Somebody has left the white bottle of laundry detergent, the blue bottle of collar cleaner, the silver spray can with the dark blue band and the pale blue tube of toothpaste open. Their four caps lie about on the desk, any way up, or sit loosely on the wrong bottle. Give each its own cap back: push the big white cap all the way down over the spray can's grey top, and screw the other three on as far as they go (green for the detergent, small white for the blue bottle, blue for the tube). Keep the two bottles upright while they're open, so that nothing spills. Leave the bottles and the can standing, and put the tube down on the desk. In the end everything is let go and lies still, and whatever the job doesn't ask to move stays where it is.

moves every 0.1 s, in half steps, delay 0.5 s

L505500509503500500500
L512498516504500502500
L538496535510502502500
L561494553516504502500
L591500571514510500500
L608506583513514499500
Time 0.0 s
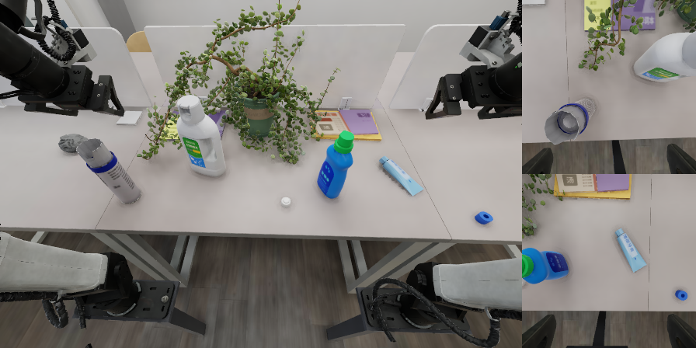C549 R595559336500589546600502496094 L419560343501589547600501495094

L612510590511516503500
L607504591515516505500
L595500575513518502500
L586500562510520496500
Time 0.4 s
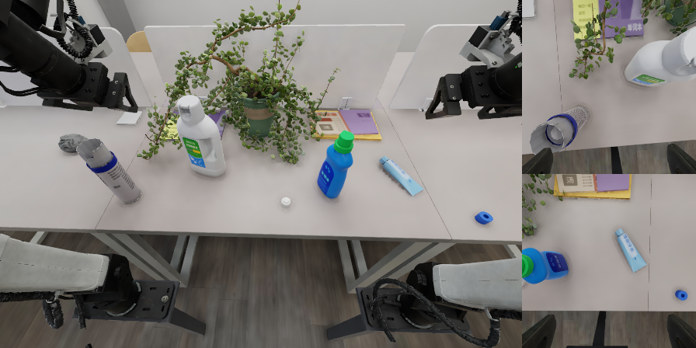C549 R595559336500589546600502496094 L427560347504587550599501489094

L552492541509512497500
L527486526509506497500
L512478516509502497500
L507474513510500496500
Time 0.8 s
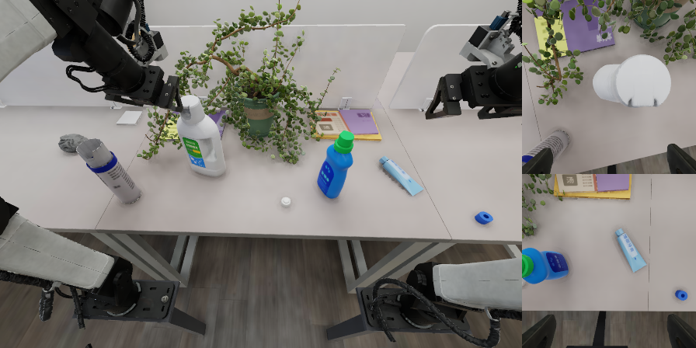C549 R595559336500589546600502496094 L447566358510587548596503474094

L507478513509500497500
L505482511509500497500
L507484510506500497500
L504490507
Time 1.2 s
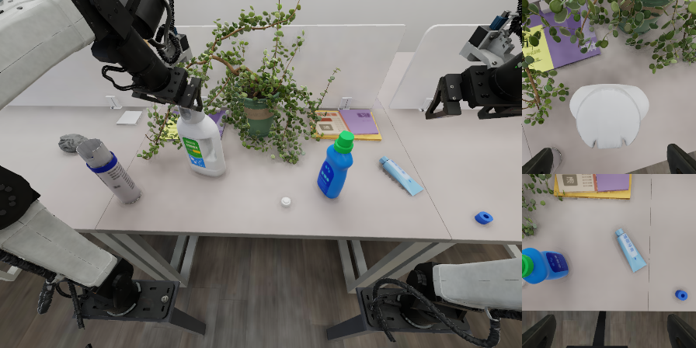C549 R595559336500589546600502496094 L455568363513587547595503468094

L504494504
hold
L500504500
hold
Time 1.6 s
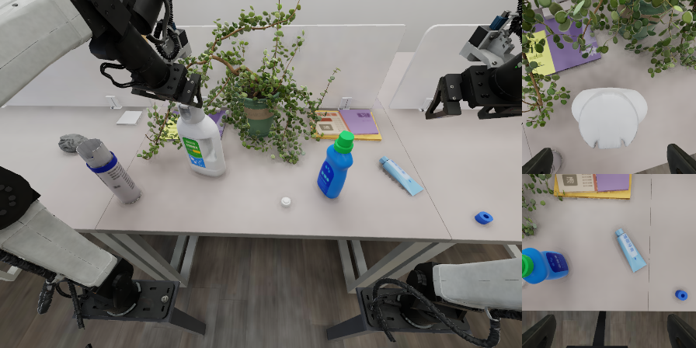C549 R595559336500589546600502496094 L455566364514586549595503468094

hold
hold
L501504507504500499500
L502506517510500499500
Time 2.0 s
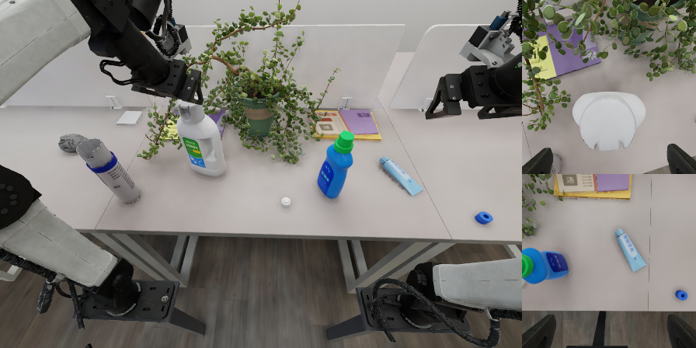C549 R595559336500589546600502496094 L456565365514585550595503468094

L506520530513500499500
L506532533514500500500
L503524524513500499500
L504518519511500500500
L500512514511500500500
L498516510510500502500
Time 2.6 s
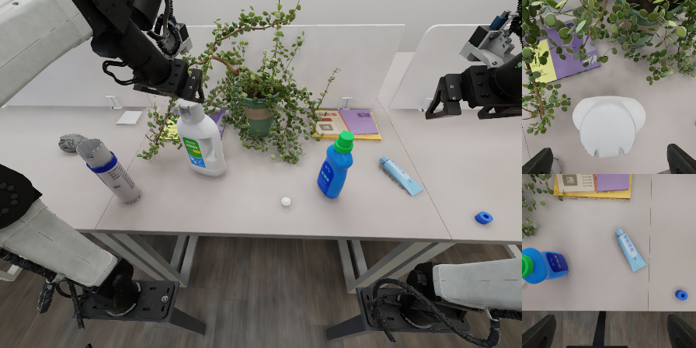C549 R595559336500589546600502496094 L456565366515584552595503468094

L496512504507500502500
L494508497506500503500
L493504493503500503500
L492510488498500504500
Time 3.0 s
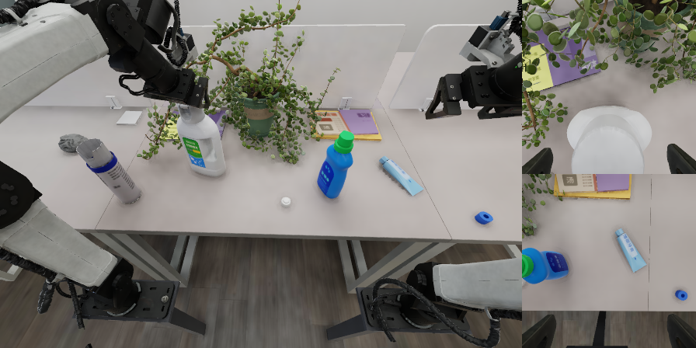C549 R595559336500589546600502496094 L458571370516582555595503468094

L492514486497500506500
L491518484494500505500
L491518484494500505500
L491516484494500505500
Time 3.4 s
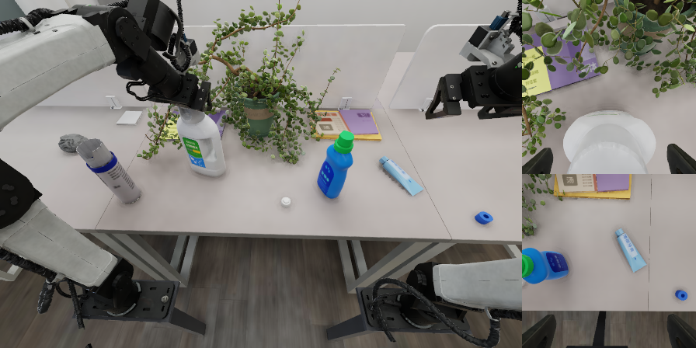C549 R595559336500589546600502496094 L458574372516582556595504468094

L491516484494500505500
L491516484494500505500
L491516484494500505500
L491516484494500505500
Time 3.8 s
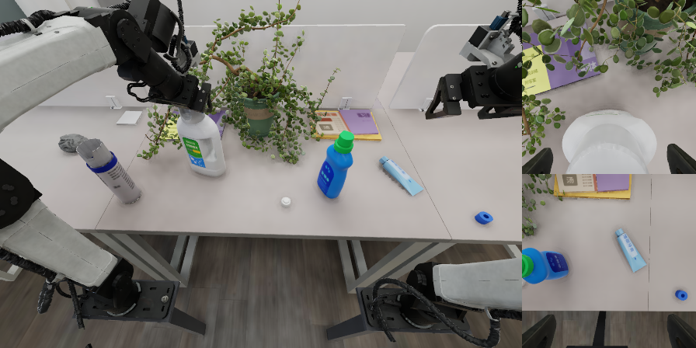C549 R595559336500589546600502496094 L458575372516582555595504468094

L492512486496500504500
L492506488
L495500491
L496496493
L496494493
L497494494
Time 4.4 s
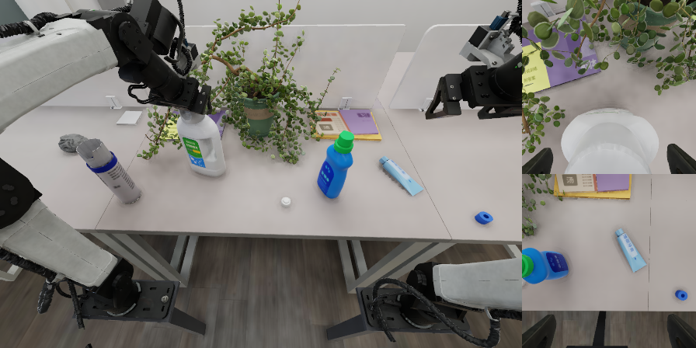C549 R595559336500589546600502496094 L458576371515583554595504468094

L499494496
hold
hold
hold
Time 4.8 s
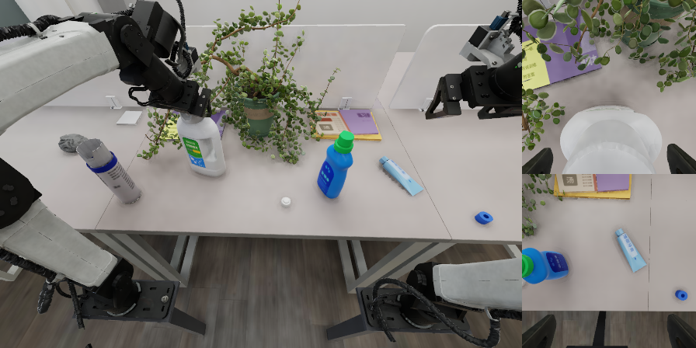C549 R595559336500589546600502496094 L457577371514584553595504468094

hold
L500500503500500500494
L500500503500500500494
L500500503500500500489
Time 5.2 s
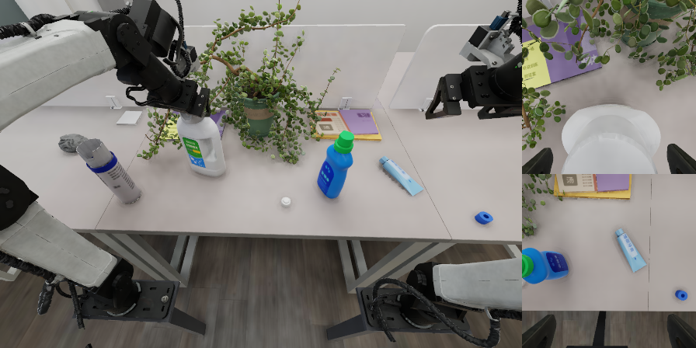C549 R595559336500589546600502496094 L457577370514583553595505468094

L500500503500500500489
L500500503500500500489
L500500503500500500489
L501500501500500500489
L501500501500500500489
L500500503500500500489
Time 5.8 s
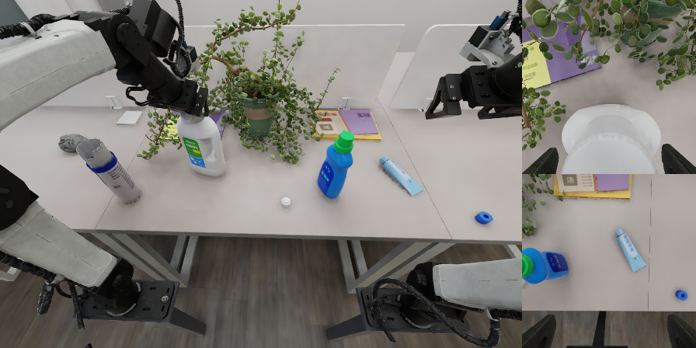C549 R595559336500589546600502496094 L457577370514583553595505468082

L500500503500500500489
L500500503500500500489
L501500501500500500494
L501500501500500500494
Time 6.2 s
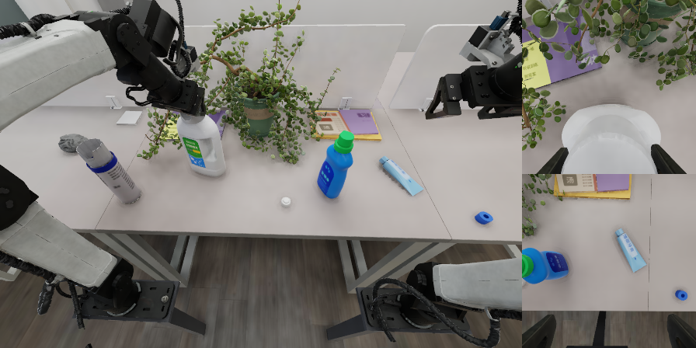C549 R595559336500589546600502496094 L457577370514583553595505468066

L500498500499500501494
L499496499499500501504
L497490494496500501500
L497486494494500503500
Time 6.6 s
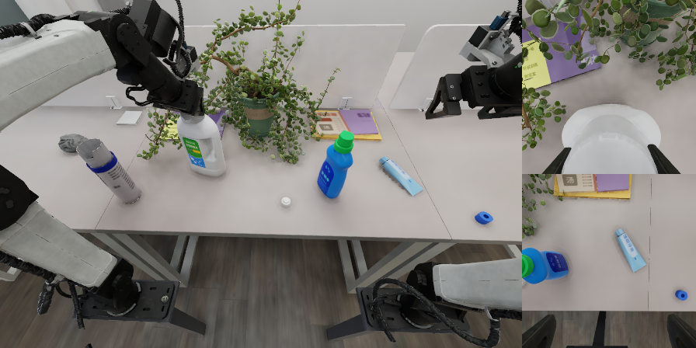C549 R595559336500589546600502496094 L457577370514583553595505468061

L497476494
L499476496494500503500
L489476494496496501500
L482474492499492499500
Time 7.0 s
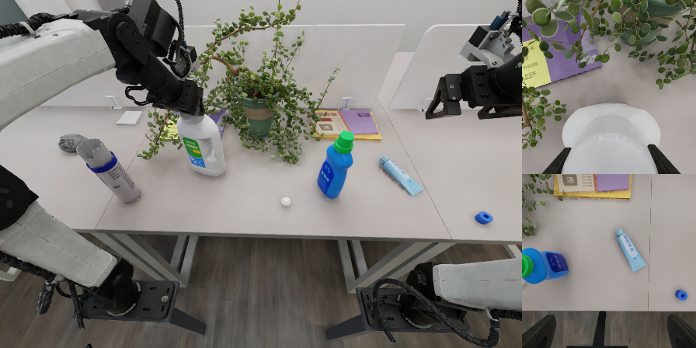C549 R595559336500589546600502496094 L457576369514584553594505468061

L456478473502482496500
L432480460504472493500
L395484431505456490500
L375492414502448490500
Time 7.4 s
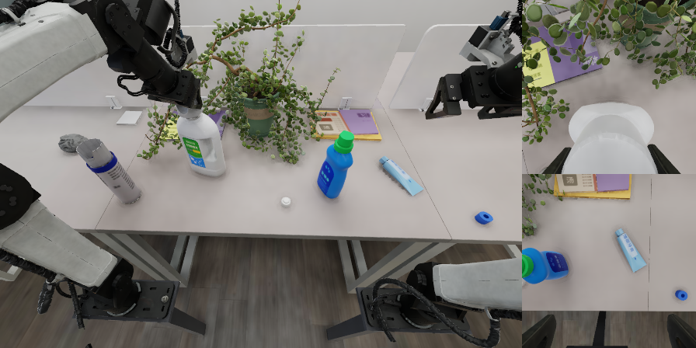C549 R595559336500589546600502496094 L457570369514584553594505468061

L366508406499440493500
L366522406496438496500
L374534410495438494500
L381536411495438494500
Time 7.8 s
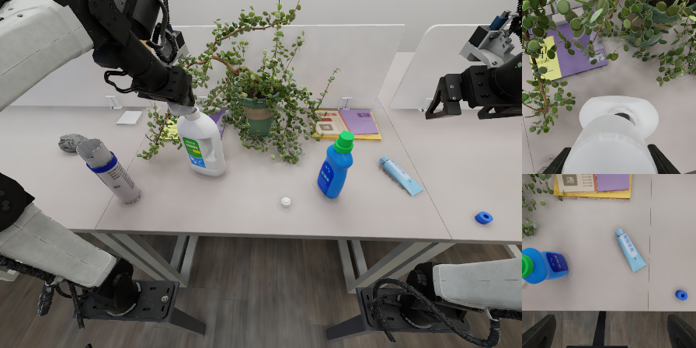C549 R595559336500589546600502496094 L451568365511583554596504474061

L402532419494444497500
L419528425494450500500
L451522450494466500500
L474518469496480498500
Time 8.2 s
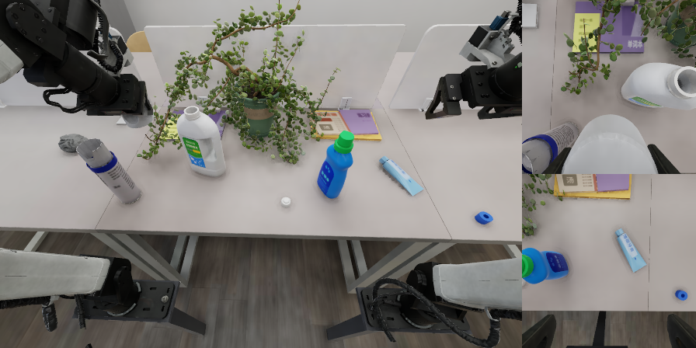C549 R595559336500589546600502496094 L429567351497582557600502503061

L489514485496488498500
L493514490497492497500
L493512490497492497500
L495512491497492497500
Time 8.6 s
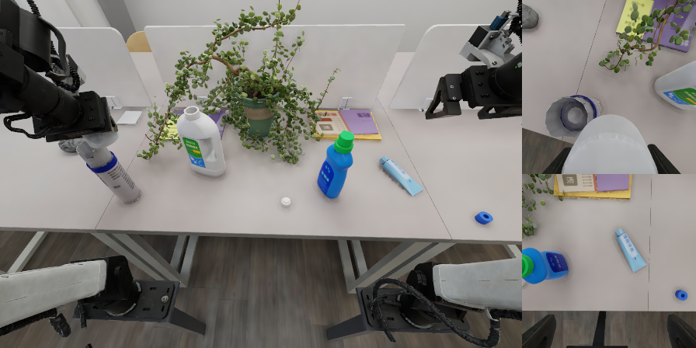C549 R595559336500589546600502496094 L413570340482583553596502529061

L497508491499494499500
L497504494
L499502496
hold
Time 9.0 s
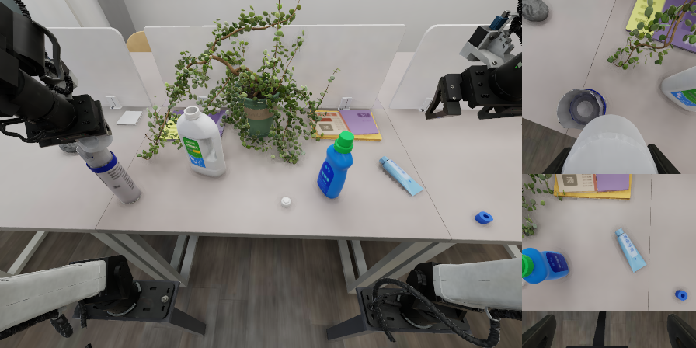C549 R595559336500589546600502496094 L412571338480584551594502533061

hold
hold
hold
L498500504
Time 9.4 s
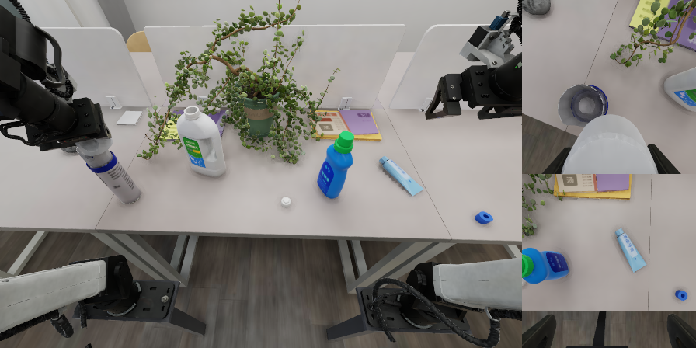C549 R595559336500589546600502496094 L411572337479584550593502536061

L496500507500504500500
L487500515500506500500
L479500522501510499500
L472500534501512499500
L466498546503512500500
L467496550506512500500
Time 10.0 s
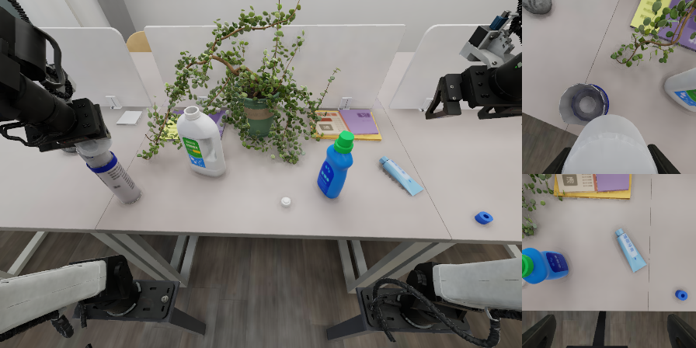C549 R595559336500589546600502496094 L411572337479584549593502536061

L469488551510510502500
L480482546513510502500
L487484542513508502500
L496488537511510500500
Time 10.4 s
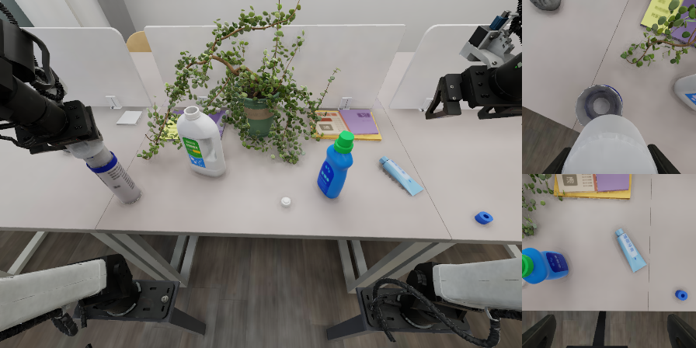C549 R595559336500589546600502496094 L405574336477586546592503539061

L499492534510510499500
L500498530509510497500
L503504527506508497500
L505510523503508497500
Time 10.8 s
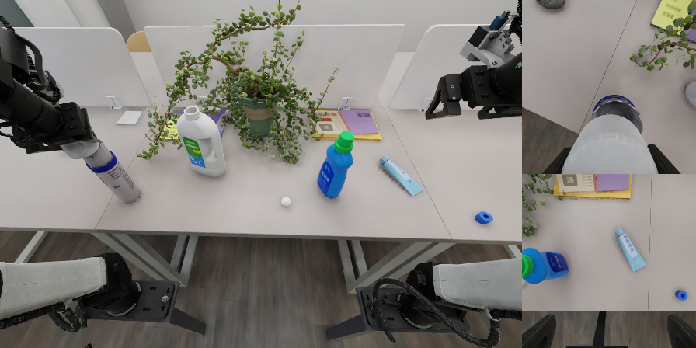C549 R595559336500589546600502496094 L400576338477587544592504540061

L506514521502508496500
L506516521502508496500
L506518519499508496500
L508520514497508494500
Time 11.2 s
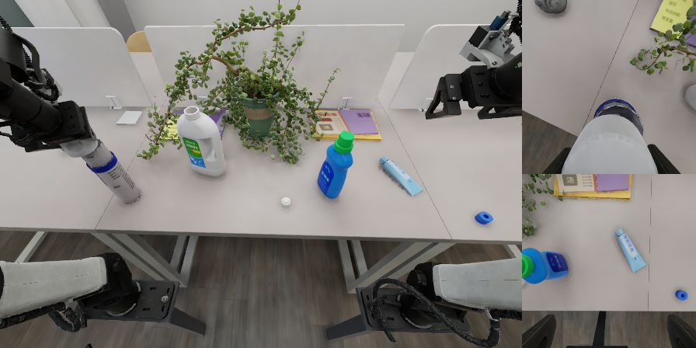C549 R595559336500589546600502496094 L399576339476586546592504540061

L510524510495508494500
L510524510495508494500
L510522510495508494500
L510522507493508493500
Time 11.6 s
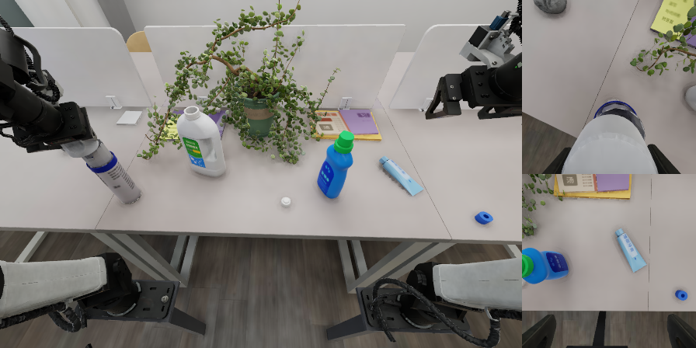C549 R595559336500589546600502496094 L399576340476585546592504540061

L511522506493508493500
L511522506493508493500
L510522507493508493500
L507520504493508496500
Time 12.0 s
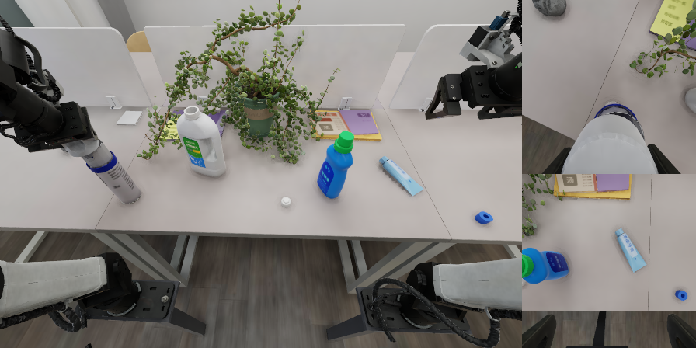C549 R595559336500589546600502496094 L399577341476585547592504540061

L506518500492506497500
L503512494493502498500
L503494497
L501488499
L501488501
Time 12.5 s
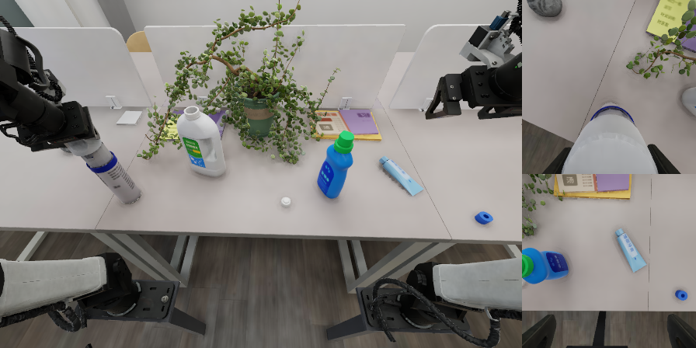C549 R595559336500589546600502496094 L400577342479585548593502538061

L501488501
L501488501
L501488501
L501488501
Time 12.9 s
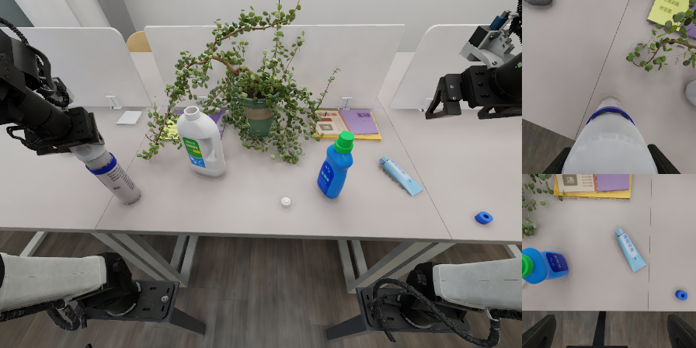C549 R595559336500589546600502496094 L400581341481588543593502536061

L501488501
L499488501
L499488501
L497490506507500502500
L497496506507500502500
L497504511508500503500
L494512517510500505500
L492526521511500503500
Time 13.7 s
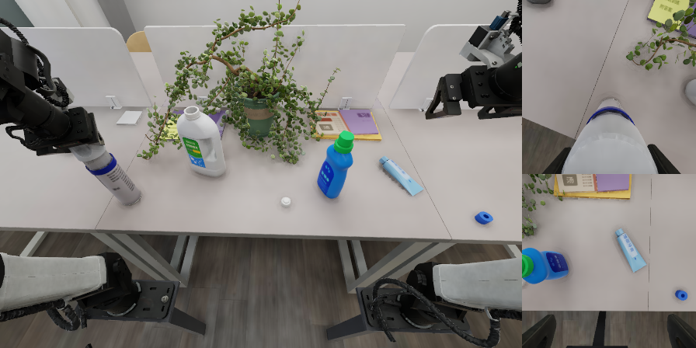C549 R595559336500589546600502496094 L400581341481588543593502536061

L489536524513500505500
L491538525513500505500
L491534525514500506500
L491522525514500506500
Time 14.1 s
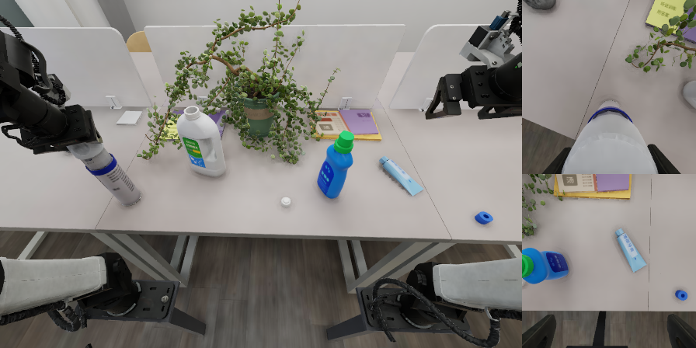C549 R595559336500589546600502496094 L401579341480587546593502536061

L491518520510500505500
L492516518507500502500
L492520515504500502500
L495526513501500501500
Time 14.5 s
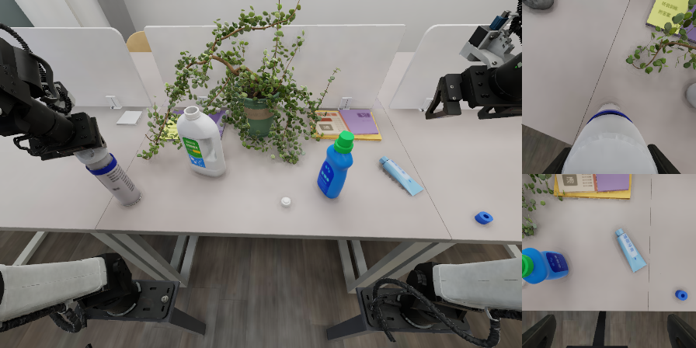C549 R595559336500589546600502496094 L400584341480586548593502536061

L498528510
L497528508
L494528508
L494528508
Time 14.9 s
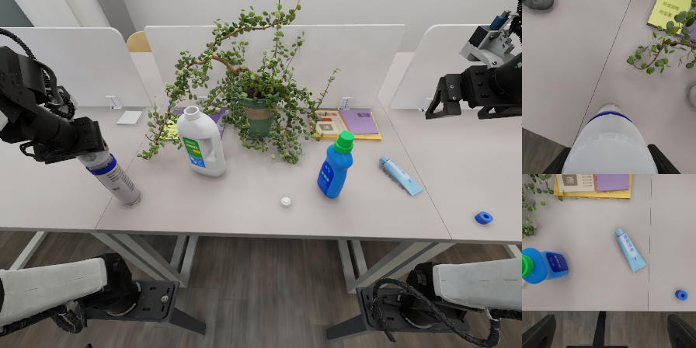C549 R595559336500589546600502496094 L400585341479585549593502536061

L495528510
L495528510
L495528510
L497520508
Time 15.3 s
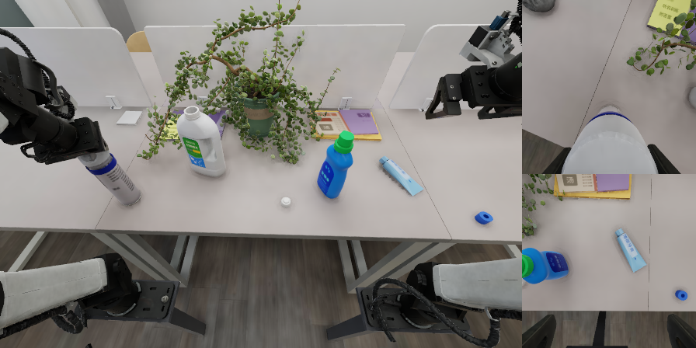C549 R595559336500589546600502496094 L400585341478584550593502536061

L496512507
L497512506
L499512501
L500512500
L502512496494500497500
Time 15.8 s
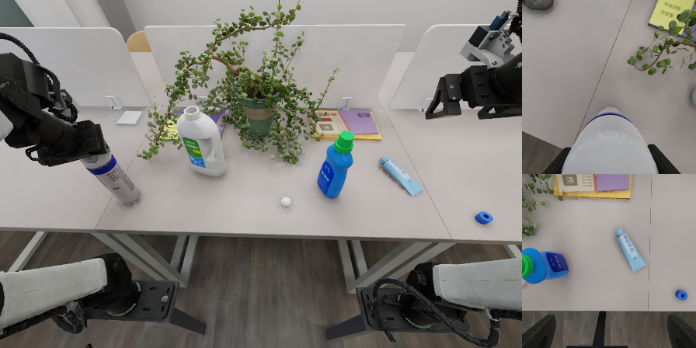C549 R595559336500589546600502496094 L400587342478584550593502537061

L503512494494500497500
L503512492493500496500
L503512492493500496500
L503510492493500496500
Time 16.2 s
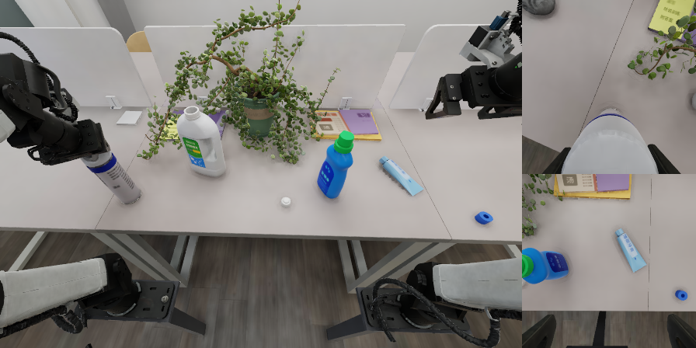C549 R595559336500589546600502496094 L400587343478583551593503537061

L506510492493502496500
L509520483487502495500
L512530475482500492500
L515542464476500489500
L518552455469500488500
L522562447465500486500
L525572439461500485500
L525570439461500485500
L523568440461500485500
L522556444465500486500
L520554445468500486500
L516540458473500489500
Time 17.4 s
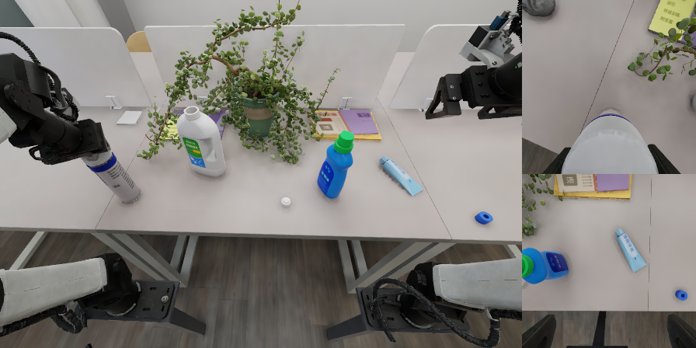C549 R595559336500589546600502496094 L399587344478583552593502537061

L512528472482500492500
L508508485490500495500
L503490494500500500500
L502490493
L503496492
L503498492
L503498492
L503498492
L503498492
L503498492
L503500492
L503498492
L503496494
L503498494
L502498496
